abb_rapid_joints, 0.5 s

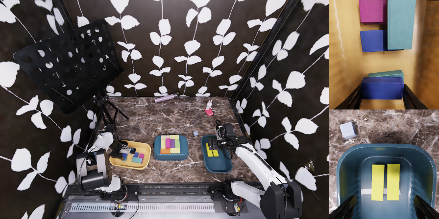R joints 9 66 45 -47 2 9, 248 -270 95, 36 2 -93, 0 -100 -3, 85. L joints 14 85 48 -56 11 115, 215 322 33, -4 -20 -98, -98 20 0, 61. Camera -101 71 899, 62 -2 -78, -1 -100 2
T_ROB_R: MoveAbsJ [9.1,66.0,44.7,-47.3,2.1,8.7], vmax, fine, tool0;
T_ROB_R: g_MoveTo 84.9;
T_ROB_L: MoveAbsJ [13.6,84.8,48.0,-56.4,10.6,114.9], vmax, fine, tool0;
T_ROB_L: g_MoveTo 61.3;

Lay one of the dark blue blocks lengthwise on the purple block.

T_ROB_R: g_MoveTo 84.7;
T_ROB_L: MoveAbsJ [10.0,79.0,63.4,-76.1,11.4,110.2], vmax, fine, tool0;
T_ROB_L: g_MoveTo 50.8;
